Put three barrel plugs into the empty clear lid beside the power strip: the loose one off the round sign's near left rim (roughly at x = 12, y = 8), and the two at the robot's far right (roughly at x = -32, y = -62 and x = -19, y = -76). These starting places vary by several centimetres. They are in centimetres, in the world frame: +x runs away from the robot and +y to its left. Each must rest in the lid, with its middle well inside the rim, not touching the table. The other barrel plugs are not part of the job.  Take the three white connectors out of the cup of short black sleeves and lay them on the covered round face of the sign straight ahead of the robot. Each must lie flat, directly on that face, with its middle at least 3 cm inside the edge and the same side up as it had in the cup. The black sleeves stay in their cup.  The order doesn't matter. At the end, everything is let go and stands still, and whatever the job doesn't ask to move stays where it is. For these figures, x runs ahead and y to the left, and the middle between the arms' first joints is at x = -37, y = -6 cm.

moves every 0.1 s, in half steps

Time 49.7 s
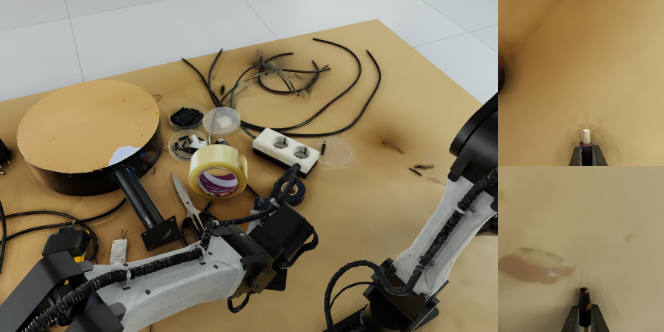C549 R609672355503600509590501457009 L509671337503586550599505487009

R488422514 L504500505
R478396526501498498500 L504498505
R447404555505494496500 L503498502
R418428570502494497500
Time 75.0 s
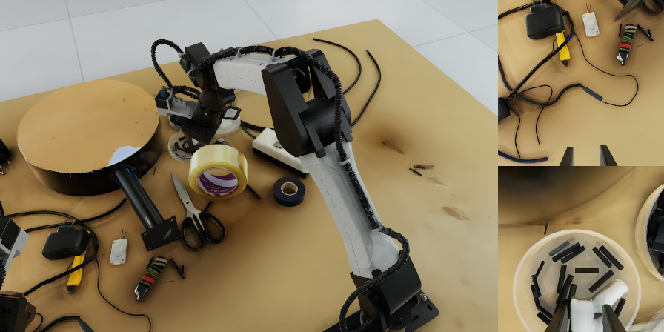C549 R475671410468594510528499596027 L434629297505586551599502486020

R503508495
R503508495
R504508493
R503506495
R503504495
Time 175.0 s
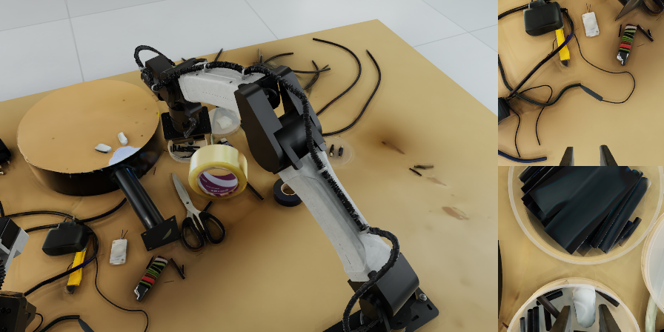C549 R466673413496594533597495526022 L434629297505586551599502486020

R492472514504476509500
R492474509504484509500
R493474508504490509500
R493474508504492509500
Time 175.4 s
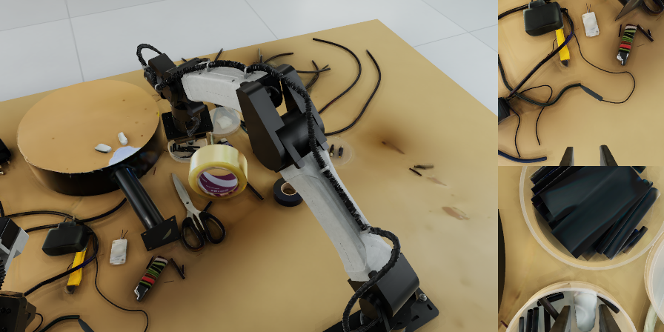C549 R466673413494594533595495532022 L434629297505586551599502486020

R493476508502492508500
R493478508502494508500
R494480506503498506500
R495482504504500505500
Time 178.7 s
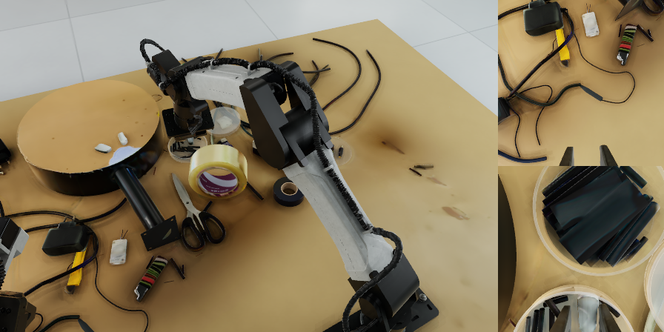C549 R465672414489593534594499534022 L434629297505586551599502486020

R504508498
R503506499
R501506498
R501506498
R501506498
R503506499
R503506499
R500504500
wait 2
R502504501
R502504501
R500508500
R501510498
R501510498
R503510499
R502506501
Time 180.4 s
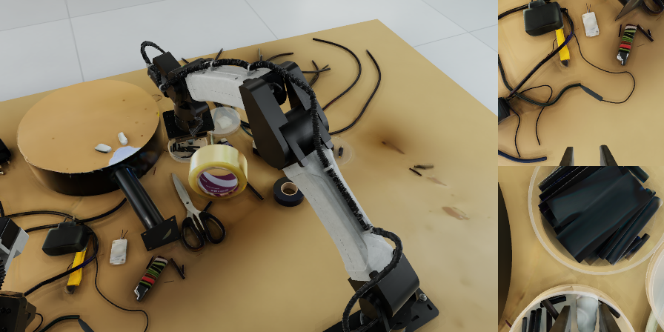C549 R466673414489594534594499534022 L434629297505586551599502486020

R500506500
R500506500
R501506498
R503506499
R503506499
hold
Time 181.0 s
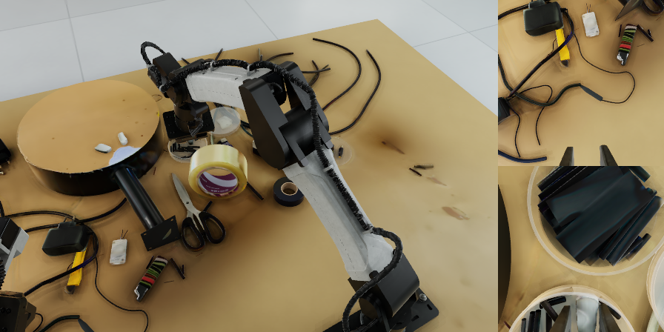C549 R466673414489594534594499534022 L434629297505586551599502486020

hold
R500502500500500500489
R500502500500500500489
R500502500500500500493
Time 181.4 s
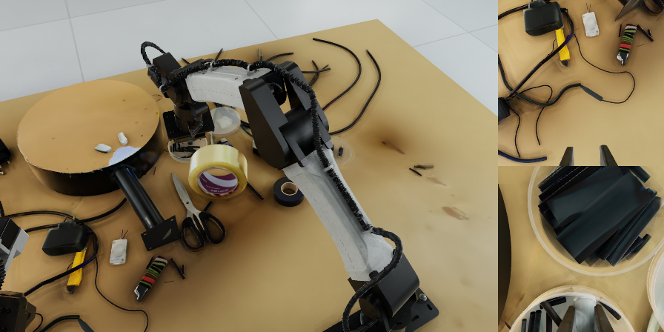C549 R466673414489594534594499534014 L434629297505586551599502486020

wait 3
R501502498500500500506
hold
R500492500
R499482502503500502500
R497458505506500506500
R492432509511500509500
R492428509511500509500
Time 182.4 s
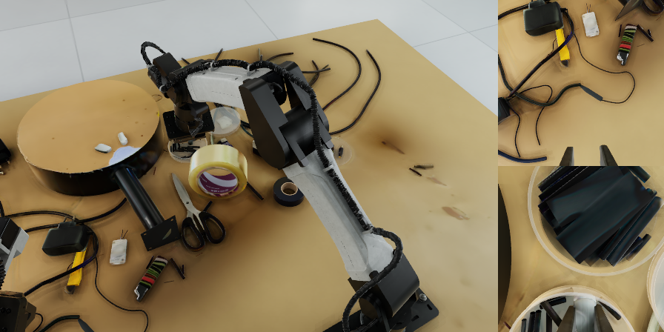C549 R466673414489593534594499534014 L434629297505586551599502486020

R492426509511500509500
R494430510511500509500
R495440509509500508500
R494446506508500507500
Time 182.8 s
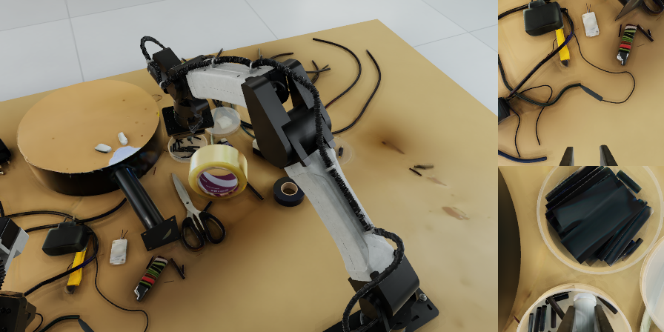C549 R465670415488593536594499534014 L434629297505586551599502486020

R494450506508498507500
R494450506508498507500
R495454504506500506500
R495468504504500505500
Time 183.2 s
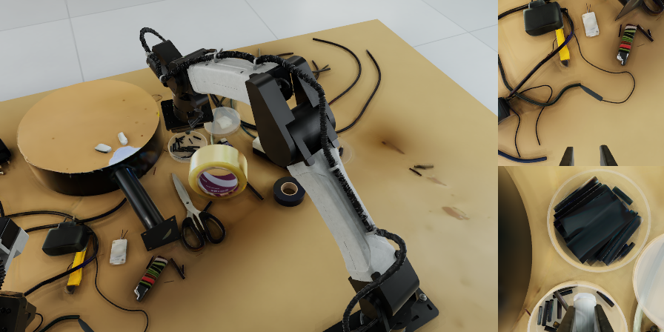C549 R465665415486591538594501534014 L434629297505586551599502486020

R498488503
hold
R500504500
hold
R500504500
hold
R500504500
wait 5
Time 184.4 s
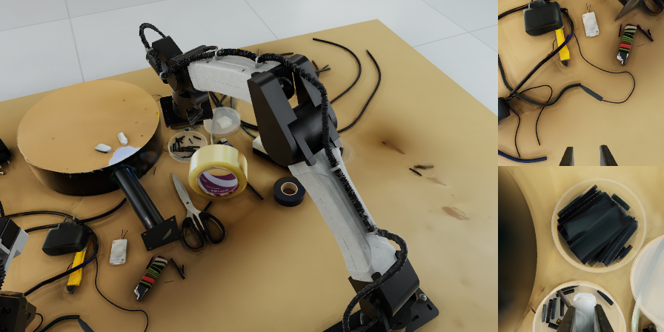C549 R465663416485591539594501534014 L434629297505586551599502486020

R500504500
R501506498
R501506498
R502510497
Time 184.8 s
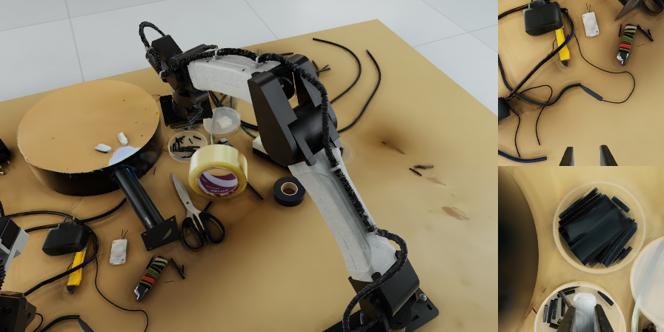C549 R464663416485591539594501534014 L434629297505586551599502486020

R501510498
R501508498
R501508498
R501508498
R500508500
R500508500
R501498498500496500500
R501488498501494498500
R503448495504482500500
R505410491508470502500
R502380489516456505500
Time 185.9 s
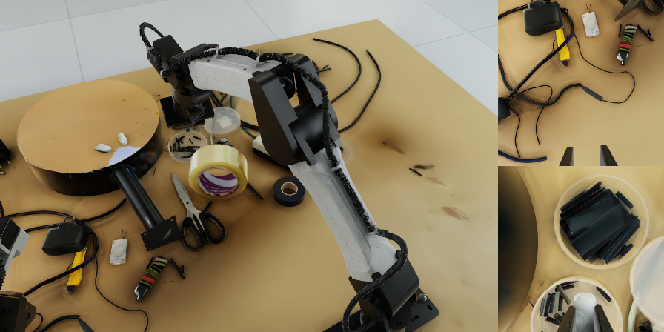C549 R466662415484592537591500541014 L434629297505586551599502486020

R497354489520448509500
R471372474522452510500
R446414457517458507500
R412460433510470503500
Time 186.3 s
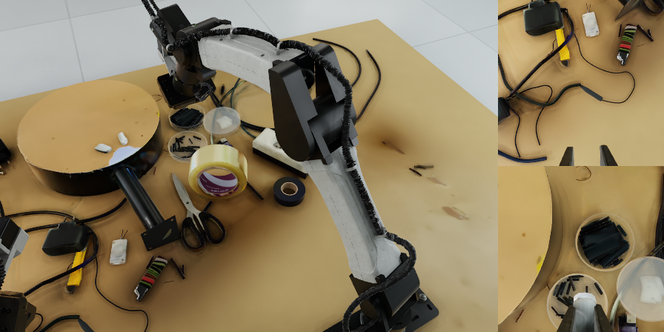C549 R464647414474587541583499556014 L434629297505586551599502486020

R380484417505478503500
R373492424505486503500
R384510445503494502500
R434544483
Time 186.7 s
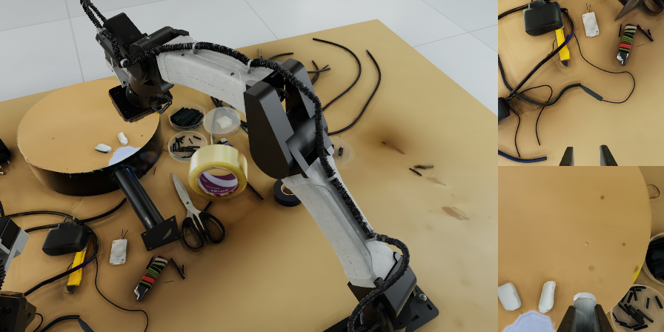C549 R443644401465585539574500567014 L434629297505586551599502486020

R472564509497508494500
R495562525499510495500
R497546526500508496500
R497522521503508499500
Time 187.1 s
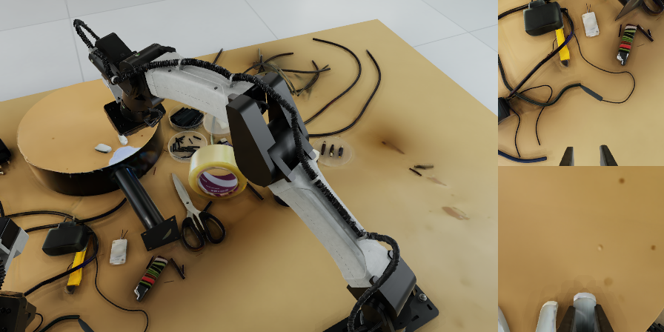C549 R440654402468587537575499566014 L434629297505586551599502486020

R496506519506506501500
R500500512504506500500
R500500512504504500500
R500500512503504502500
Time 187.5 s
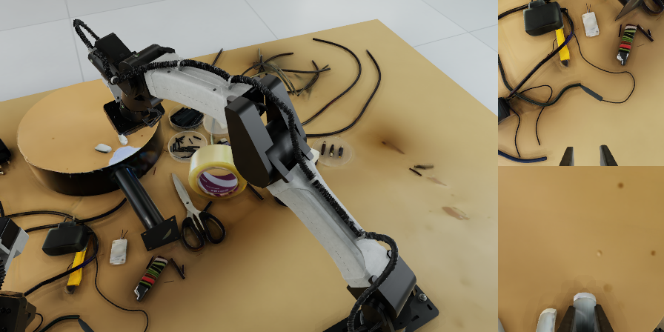C549 R440654403468587538576499565014 L434629297505586551599502486020

R501502510
R501502510
R499502509
R499502506
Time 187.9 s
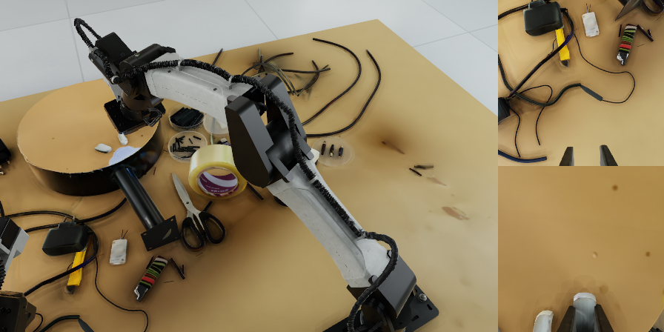C549 R440653404469586539577499564014 L434629297505586551599502486020

R498504503
R499504502
R500506500
R501508498
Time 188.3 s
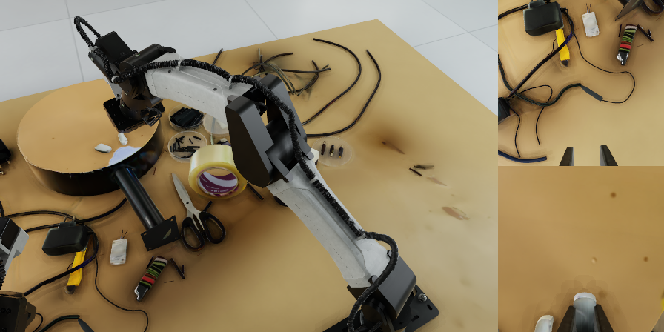C549 R439653404468586540577499564014 L434629297505586551599502486020

R502508497
R502508497
R502508497
hold
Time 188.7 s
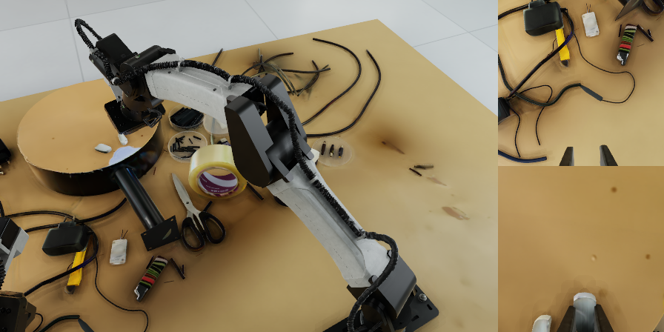C549 R440654404468586540577499564014 L434629297505586551599502486020

hold
hold
hold
R500498500500500500514
R500498500500500500509
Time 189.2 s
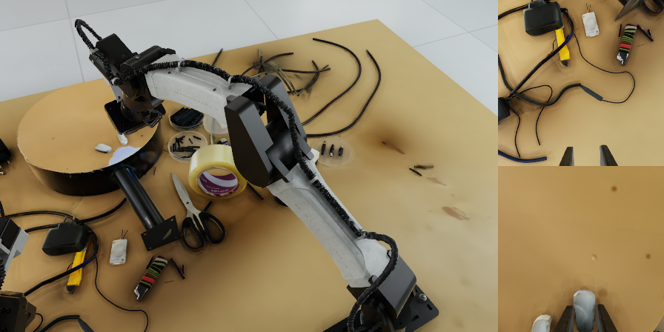C549 R440654404468586540577499564022 L434629297505586551599502486020

R500498500500500500505
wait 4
R501494498
R502492497
R511472485
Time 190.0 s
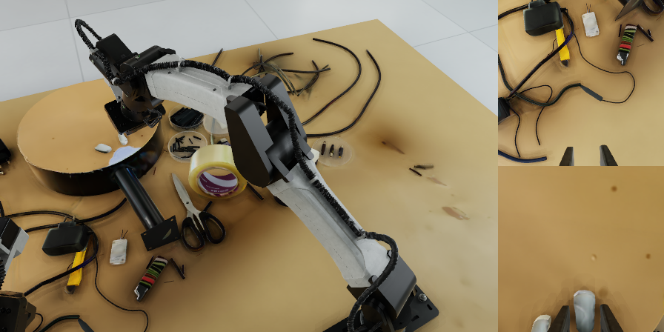C549 R440654404469586540577499564024 L434629297505586551599502486020

R519452474
R538432439498486499500
R553410404499472497500
R561400378500456500500
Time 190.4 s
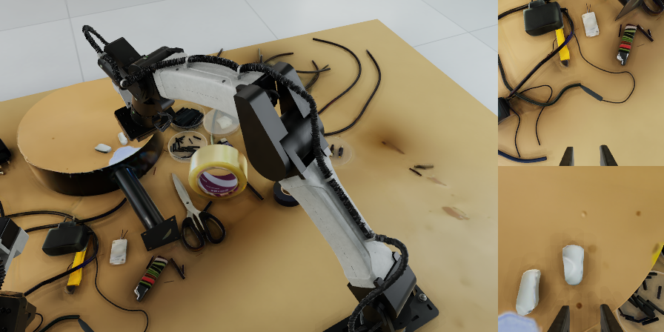C549 R449653396473590535575497566024 L434629297505586551599502486021

R547392370501444505500
R515404402505450512500
R493424436505462515500
R482448467505474512500
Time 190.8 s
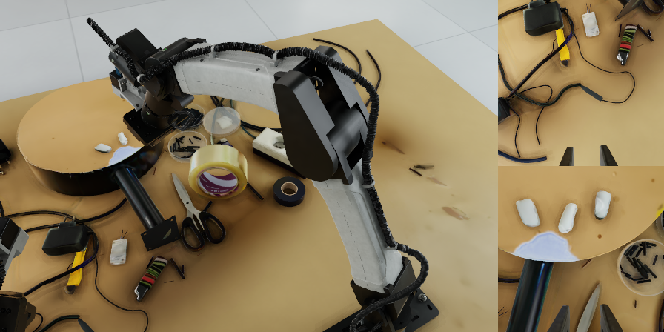C549 R455644384467589530563497578024 L434629297505586551599502486021

R489466475502482508500
R490464478502486508500
R490464481502488508500
R490464481502488508500
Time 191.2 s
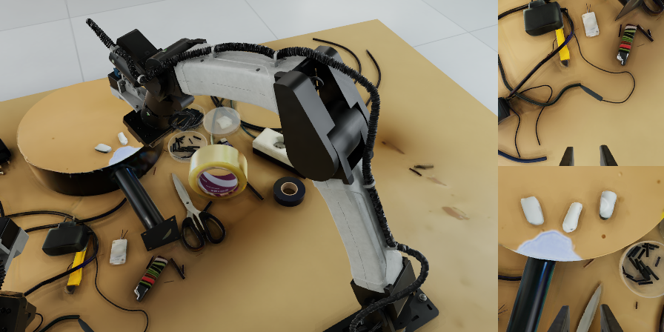C549 R455644384466589529561497579024 L434629297505586551599502486021

R490464481502488508500
R492466482502490508500
R494468487503494506500
R495476493503496506500
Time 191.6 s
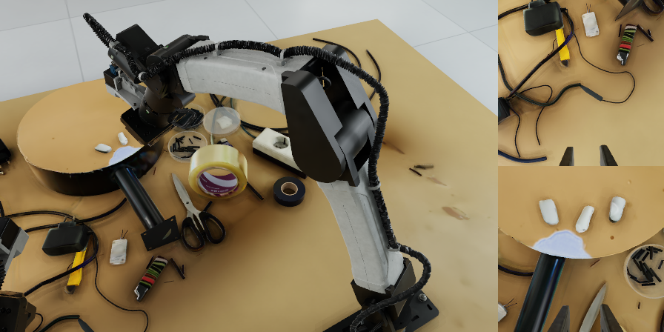C549 R455640382462588528557499582024 L434629297505586551599502486021

R498492499
hold
R501508503
R501504503
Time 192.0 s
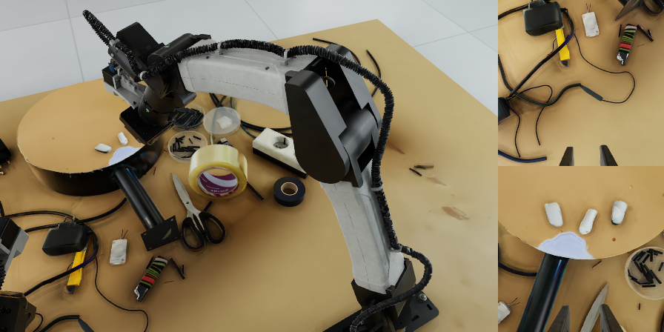C549 R454639381461587528556499583024 L434629297505586551599502486021

R501504503
R501504503
R501504503
R501504503
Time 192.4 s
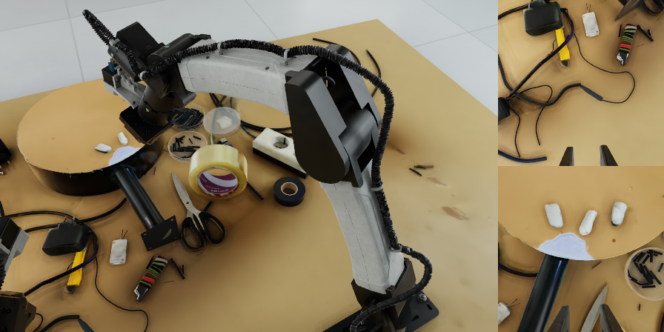C549 R454639382460587528556499583024 L434629297505586551599502486021

R502504501
R502504501
R502504501
R502504501
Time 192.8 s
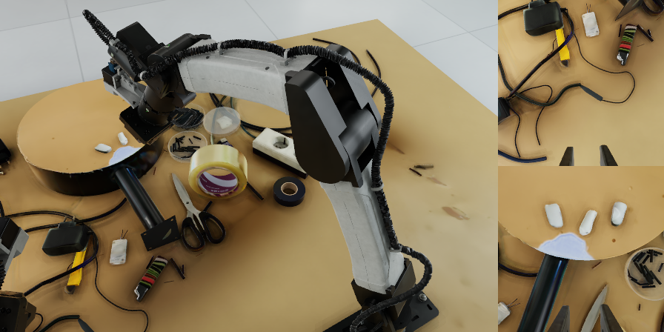C549 R454639382460587528556499583024 L434629297505586551599502486021

hold
hold
hold
hold
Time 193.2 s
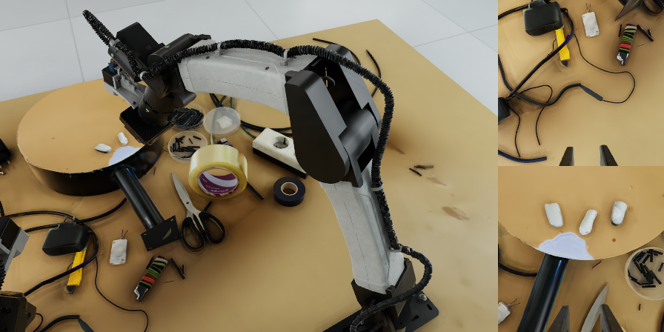C549 R454639381460587528556499583024 L434629297505586551599502486021

done
